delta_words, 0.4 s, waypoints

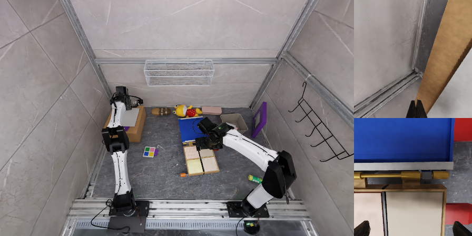R 164 742 413, -6 96 27, 99 3 11, 92. L -368 740 763, -19 73 66, 12 68 -72, 0. Camera 892, 0 76 65, 100 0 0

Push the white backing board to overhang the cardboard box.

R left 1 up 107 near 95 tipaway 12 ccw 21 tipleft 2 open 1 L right 0
